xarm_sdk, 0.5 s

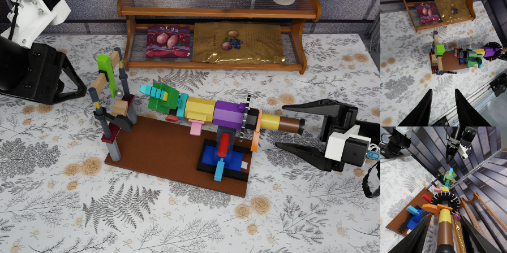R 261 -166 188, 24 97 -4, 65 -13 75, 60. L 277 174 268, 40 -39 -83, -40 -89 23, 44. Camera -30 4 590, 59 -2 -81, -2 -100 1
right.set_servo_cartesian([260.6, -166.2, 188.1, 92.9, -41.4, 164.3])
right.set_gripper_position(538)
left.set_servo_cartesian([277.1, 173.5, 267.6, 164.6, -31.0, -16.2])
left.set_gripper_position(391)

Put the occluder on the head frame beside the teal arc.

right.set_servo_cartesian([274.6, -171.1, 178.6, 93.0, -41.7, 163.1])
right.set_gripper_position(542)
left.set_servo_cartesian([277.1, 173.5, 267.7, 164.5, -31.1, -16.2])
left.set_gripper_position(389)
